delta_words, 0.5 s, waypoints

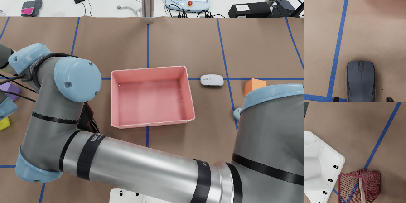R -166 535 55, 26 85 -46, -41 53 74, 33. L -403 630 308, 29 96 4, 12 0 -99, 72. Camera 684, 1 94 34, 100 -1 0

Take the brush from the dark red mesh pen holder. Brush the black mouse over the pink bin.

R right 9 down 31 near 16 ccw 1 open 1 L right 22 down 35 away 3 tipaway 2 tipright 13 open 1
